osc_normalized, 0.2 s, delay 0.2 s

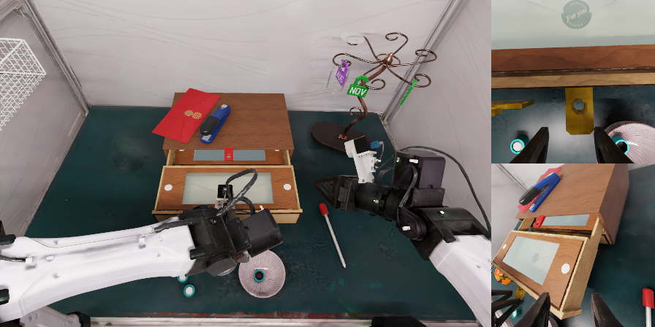R 296 -195 203, 61 61 -51, 36 -78 -50, 39. L 204 26 114, 48 2 -88, -1 -100 -3, 43. Camera -20 -4 688, 61 -3 -79, 0 -100 3

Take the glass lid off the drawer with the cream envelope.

[-0.010, 0.056, -0.009, 0.292, 0.182, -0.041, 0.13, 0.101, 0.090, 0.156, 0.110, 0.117, -0.292, 0.57]
